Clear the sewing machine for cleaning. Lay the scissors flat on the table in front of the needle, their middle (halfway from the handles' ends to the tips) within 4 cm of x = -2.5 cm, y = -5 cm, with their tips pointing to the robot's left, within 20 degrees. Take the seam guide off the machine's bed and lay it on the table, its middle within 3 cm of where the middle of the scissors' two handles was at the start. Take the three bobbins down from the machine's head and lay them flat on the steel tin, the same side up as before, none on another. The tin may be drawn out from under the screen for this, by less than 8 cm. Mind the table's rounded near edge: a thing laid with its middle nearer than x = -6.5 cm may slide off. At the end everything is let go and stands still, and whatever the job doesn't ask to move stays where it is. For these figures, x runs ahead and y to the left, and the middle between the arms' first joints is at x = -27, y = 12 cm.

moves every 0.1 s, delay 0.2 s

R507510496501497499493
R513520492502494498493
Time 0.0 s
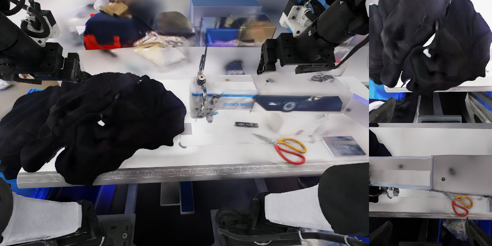C550 R559564341494584553600502508092 L425562338498591542600501503092

R524535483503489497480
R528542476506483497484
R531550472507478496476
R529553474508473495483
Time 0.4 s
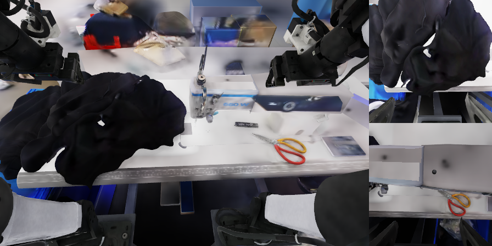C550 R569576337496585553600500509070 L425562338498591542600501503092

R527555478509470495478
R525555482510470494485
R521556489510472494484
R519559494509475495491
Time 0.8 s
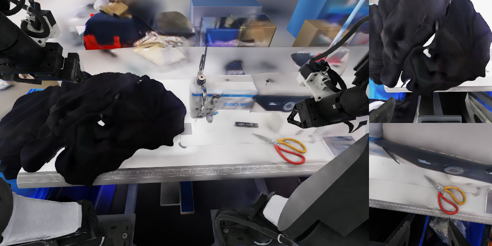C550 R584597327489584554597496526040 L425562338498591542600501503092

R514560499508480497492
R510560502507485498500
R504552505505490500500
R501545506504494502500
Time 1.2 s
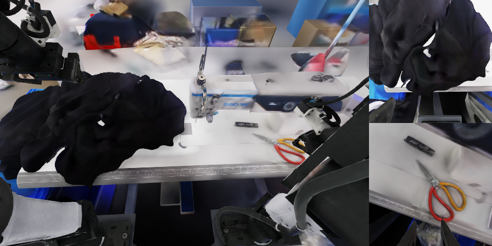C550 R592616326484582555590489541028 L425562338498591542600501503092

R500533506503496503500
R498525505503498503500
R497513504503499503500
R496505503503499503500
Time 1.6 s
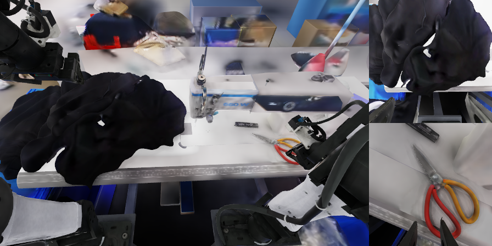C550 R594633327482581556587487547027 L425562338498591542600501503092

R496500503503499503500
R496499503503499502500
R497498503503499502500
R497499503503500502500
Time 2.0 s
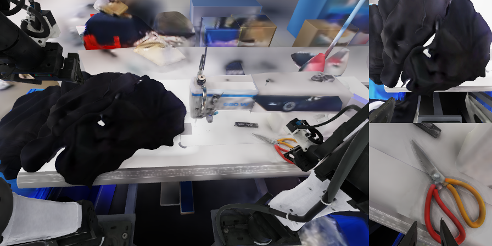C550 R594635327481581556587488547027 L425562338498591542600501503092

R497499502
R498499501
hold
hold
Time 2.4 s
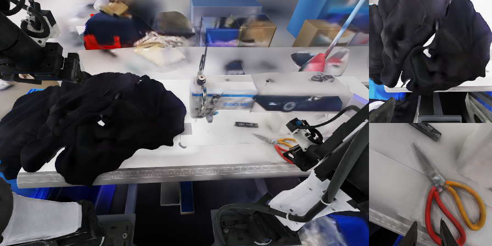C550 R593634328480580557587488547027 L425562338498591542600501503092

hold
hold
R501510501497500504500
R501519503495499507500
R503520504495499508500
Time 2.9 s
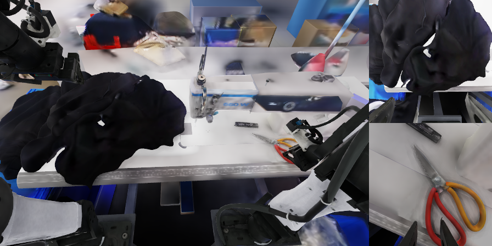C550 R593635328479579557587489547027 L425562338498591542600501503092

R507512507497499504500
R509508507497499501500
R506510504497499502500
R507505504
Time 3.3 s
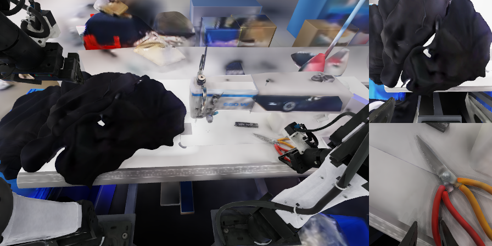C550 R592642328470579553588501548027 L425562338498591542600501503092

R507503503
R506503501497499497474
R506503501497499497474
R507503500497500497491
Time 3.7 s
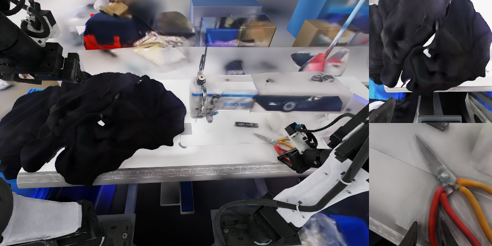C550 R592643329468578553588504548010 L425562338498591542600501503092

R507503500497500497491
R507503500497500497491
R506498500498500495491
R505492500500500493491
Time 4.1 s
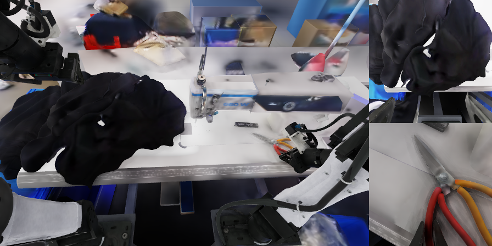C550 R592643329468578553588504548010 L425562338498591542600501503092

R503485498502500491491
R500478496504501489491
R495476496506501491491
R492476498508500493491
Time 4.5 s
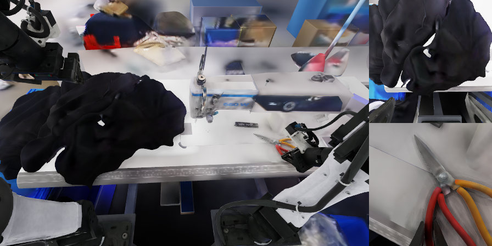C550 R595641328475582552588497548010 L425562338498591542600501503092

R492483500507500497491
R492488501506500500491
R492491502505500501491
R492492502505499501491
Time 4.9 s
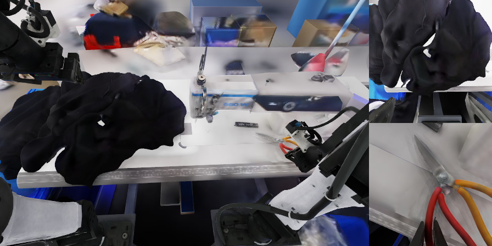C550 R595637327481582554588490547010 L425562338498591542600501503092

R492491502505499501491
R492491502506499501491
R493492503505499501491
R494494503504499502491
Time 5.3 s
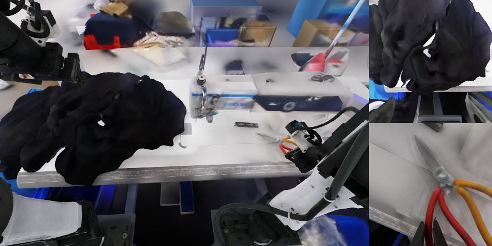C550 R594637327481582554588489547010 L425562338498591542600501503092

R497497502503500502491
R498498501
hold
hold
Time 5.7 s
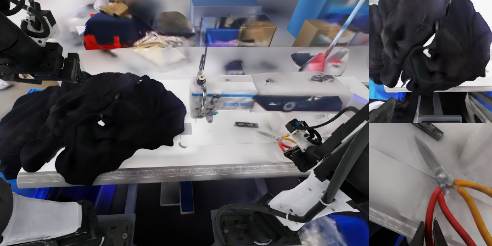C550 R592635328479579557587489547010 L425562338498591542600501503092

hold
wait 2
R488500498501496499491
R475500496502491497491
R452500493505483495491
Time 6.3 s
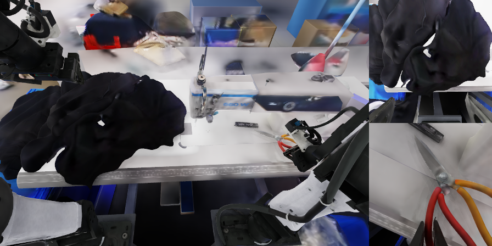C550 R592635327479579558587489547010 L425562338498591542600501503092

R435499493507476493491
R426499492509472492491
R424498491509470492491
R430501491506473495491
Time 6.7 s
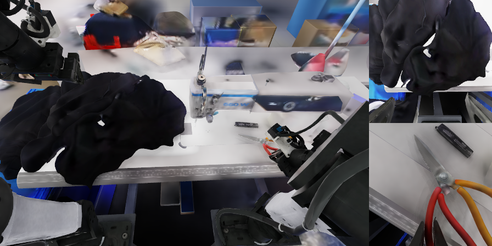C550 R573634325472577557575480563010 L425562338498591542600501503092

R438504492502476497491
R456512493492482503491
R471519494482488507491
R484522496479493507491
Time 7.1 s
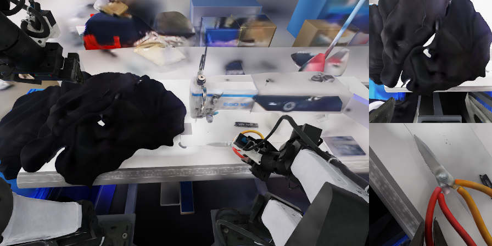C550 R552634324459575553552472580010 L425562338498591542600501503092

R492515503482494505491
R500507510489496502491
R503505511492498501491
R504503509496499500491
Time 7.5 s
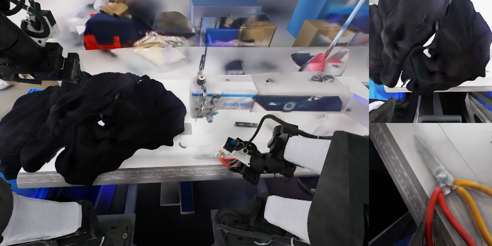C550 R544642319447579530546497589010 L425562338498591542600501503092

R504501507
R504501506
R504501506499499497491
R504501506499499497491
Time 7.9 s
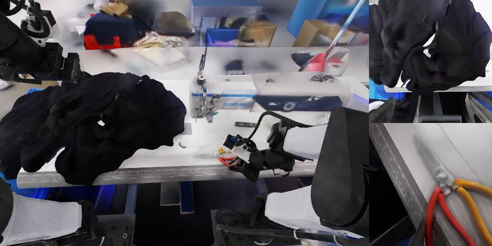C550 R544643320444579526545503589010 L425562338498591542600501503092

R504501506499499497491
R504501504
R504501503
R503501501
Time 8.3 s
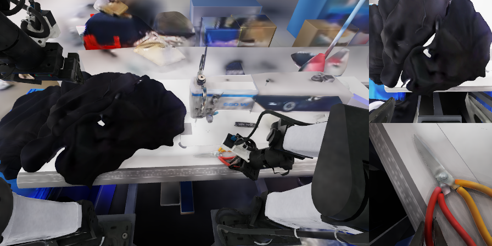C550 R544643321445579525545503589010 L425562338498591542600501503092

R502501501
R502502500
R502502499
R501502499
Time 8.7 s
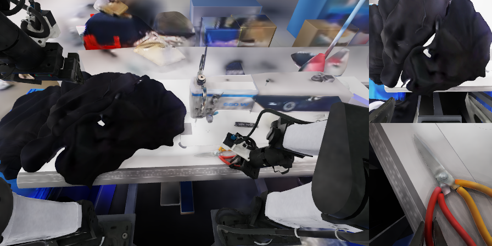C550 R545642322445580525544502590010 L425562338498591542600501503092

R501502499
R501502499
R501501499
hold
R500501499499500500516
R500501499499500500516
R500500499500500500512
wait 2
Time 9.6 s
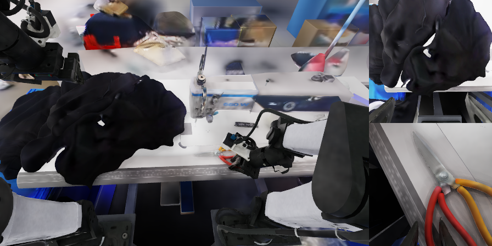C550 R545643322446580525544502590025 L425562338498591542600501503092

hold
R500496500504500499500
R500491501509500497500
R499484501515499495500
R496480499518499496500
R495477499521498495500
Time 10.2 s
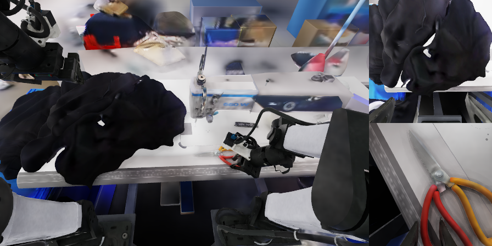C550 R547641323450581530544495589025 L425562338498591542600501503092

R494476500523498494500
R493476500523497494500
R492478499522497495500
R487473501517502502500
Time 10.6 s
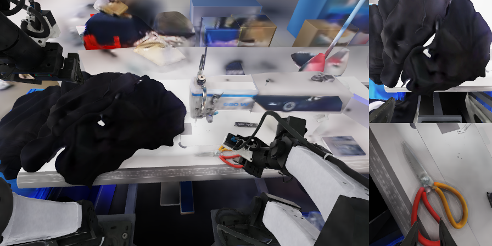C550 R548632325459576551542467584025 L425562338498591542600501503092

R482468502512506508500
R477462503505513517506
R477457506501518522506
R478448510501522525506
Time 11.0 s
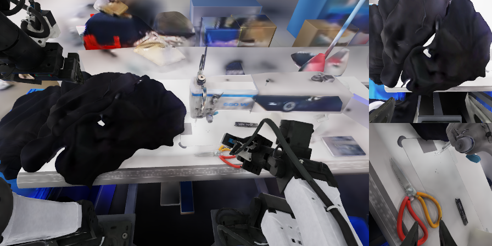C550 R544620328461562568543447573027 L425562338498591542600501503092

R481443512501525527500
R484442513501527528506
R486441514501529528500
R487442514501529528505
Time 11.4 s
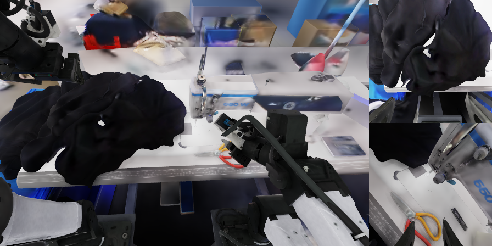C550 R534604330460552576565457563035 L425562338498591542600501503092

R489444515500530527500
R492445516500530526505
R492444517501530526500
R494451520502528524500
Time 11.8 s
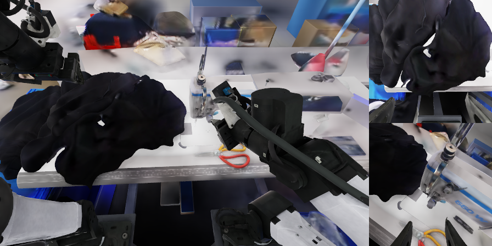C550 R525588333465543584585476547042 L425562338498591542600501503092

R494458523503525522500
R496473530503519517500
R495483534502513513500
R495496536501507508500
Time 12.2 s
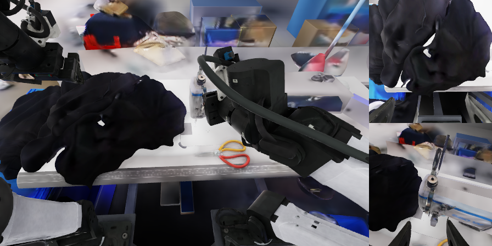C550 R520575340478535591597494525043 L425562338498591542600501503092

R496502536500503505500
R495504529500500503500
R494502521500497502500
R494497511501496502500
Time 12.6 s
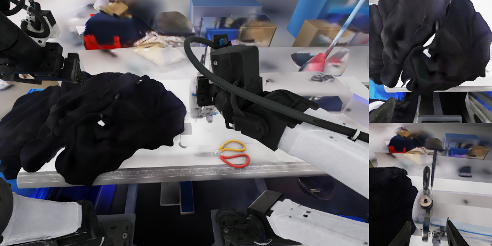C550 R519578353486535593599498516043 L425562338498591542600501503092

R495495505501496501500
R496493501501496501500
R497493501501497501500
R497493501501497501500
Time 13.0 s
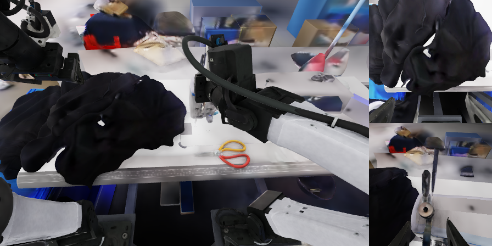C550 R518579355485535592599500517043 L425562338498591542600501503092

R497493501501497501500
R497493501
R498494500
R499497500
hold
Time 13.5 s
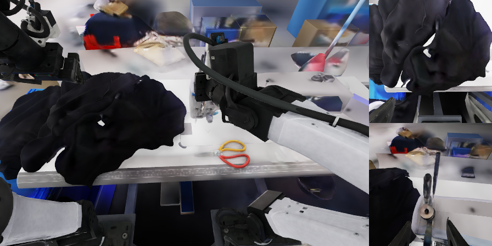C550 R517578356483534592598500518043 L425562338498591542600501503092

hold
hold
R499505506500497500500
R497511511500494500500
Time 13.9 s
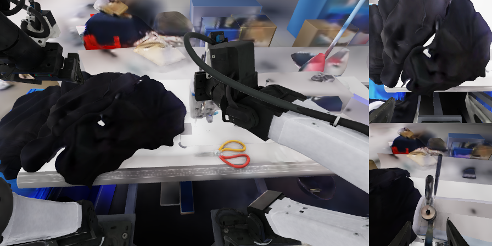C550 R517578356482534592598500519043 L425562338498591542600501503092

R495515512499493499500
R494521509497493498500
R494521506496495498500
R495520505496497498500
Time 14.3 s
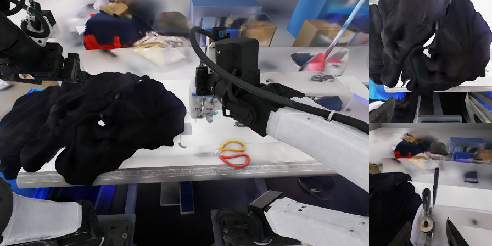C550 R517576360477530593597501523043 L425562338498591542600501503092

R496518505496498498500
R497515506497499498500
R499512504497499498500
R499509502
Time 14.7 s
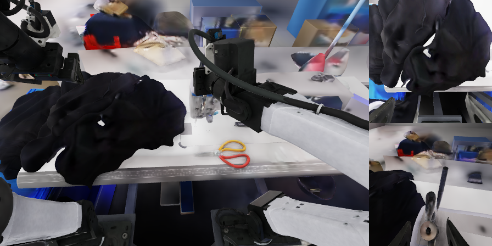C550 R515579363476532592597501525043 L425562338498591542600501503092

R499506500
R499506500
R499506500
R499506500
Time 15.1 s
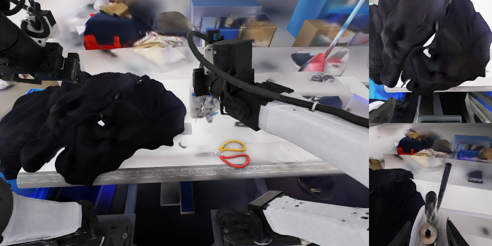C550 R515580363475533591597500526043 L425562338498591542600501503092

R500505500
R500504500
R500503499
R500503500
R500503499
R500503499
R500502499
R501502499
R500502499
R500502499
R500502499
R500502499
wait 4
R501502500500500500495
R501501500500500500495
R500502500500500500491
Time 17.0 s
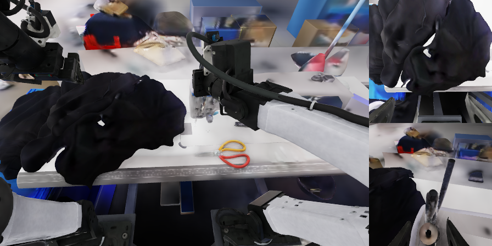C550 R515581363475534591596500526042 L425562338498591542600501503092

R500501500500500500491
R500501500500500500491
R500500500500500501491
R500500500500500500491
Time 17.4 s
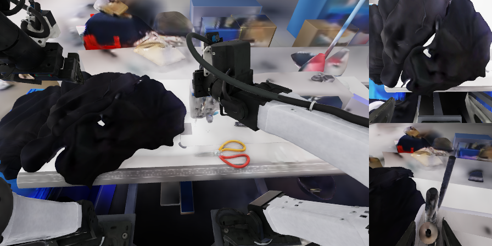C550 R515581363475534591596500526029 L425562338498591542600501503092

R500499500501500500491
R500499500501501500491
R500499500500501500491
R501499500500500501495
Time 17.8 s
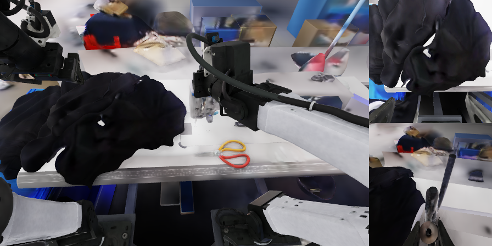C550 R515581363475534591596500526020 L425562338498591542600501503092

R501499500500500501495
R500493500501500501495
R500488499503500502506
R500482499504500503500
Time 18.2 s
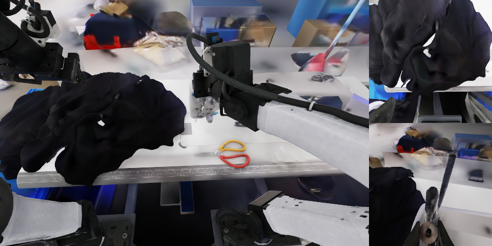C550 R515581363475534591596500526020 L425562338498591542600501503092

R500477498505500503500
R502476490507499504500
R504475483508499505500
R505479481507499504500
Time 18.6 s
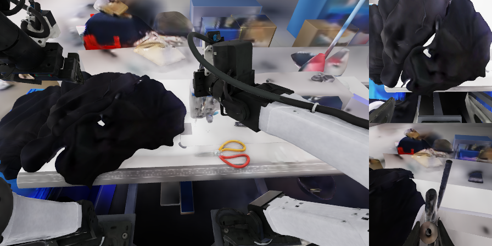C550 R516579362475532591596500526020 L425562338498591542600501503092

R502488483505498503500
R499496490502498502500
R498500495
R497500497
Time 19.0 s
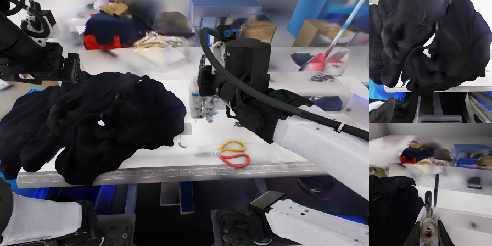C550 R518573358473524593596502527020 L425562338498591542600501503092

R498500498
R498499498
R498498498
R498498498
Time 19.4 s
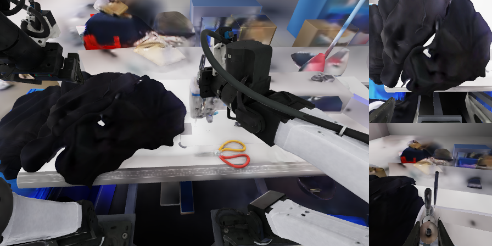C550 R518573357473524593596502527020 L425562338498591542600501503092

R498499499
hold
hold
hold
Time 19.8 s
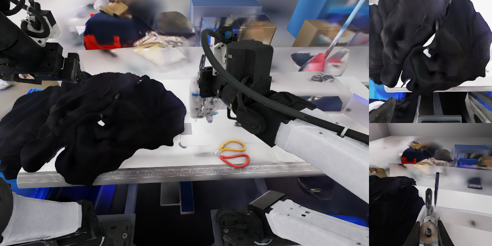C550 R517573357473523593596503528020 L425562338498591542600501503092

R507500490
R514500481
R530501468500502500500
R541502461500504500500
R555513468499512499500
R560521477498517499500
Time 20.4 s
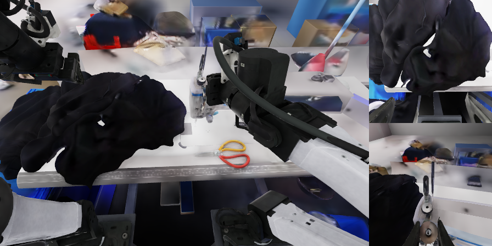C550 R523574348473524593596503527020 L425562338498591542600501503092

R565533485495521498500
R567539487494522498500
R567537487495522498500
R565537487494521498500
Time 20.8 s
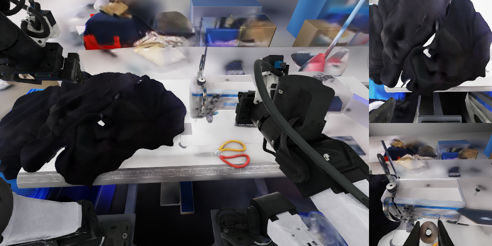C550 R548582339497527596600505502020 L425562338498591542600501503092

R563537488494519497500
R562537489495517497500
R562534491497514497500
R562535494496513498500
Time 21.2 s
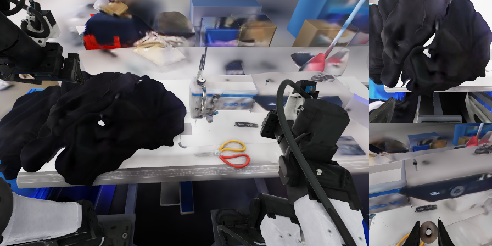C550 R569593334523531592597504475020 L425562338498591542600501503092

R562539496495511500500
R562540497495510501500
R564540497496510501500
R564540497497510501500
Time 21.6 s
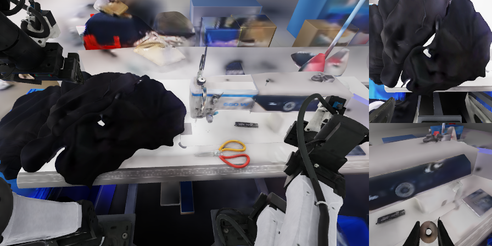C550 R597603333545529584588501452020 L425562338498591542600501503092

R566541496497511502500
R566541495497512503500
R564534500499511501500
R564526505500510498500
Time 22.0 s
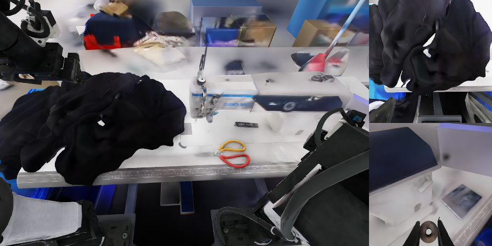C550 R618618332555532577581502441020 L425562338498591542600501503092

R551526509500507498500
R541528511500506499500
R531522510500504499500
R525518508499504499500
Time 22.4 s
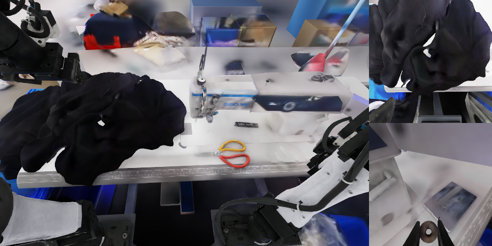C550 R633628336560531574578502437020 L425562338498591542600501503092

R519508504500504499500
R514502502500503498500
R511499502500502498500
R510498502
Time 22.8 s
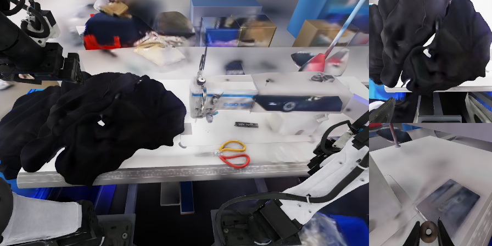C550 R636633337561532573576502435020 L425562338498591542600501503092

R510499502
R510499502
R508500501
R505501500
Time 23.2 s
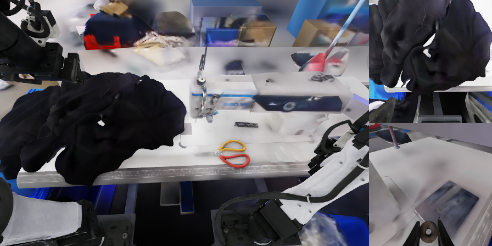C550 R638632338562531572576502435020 L425562338498591542600501503092

R503501499
R501500499
hold
hold
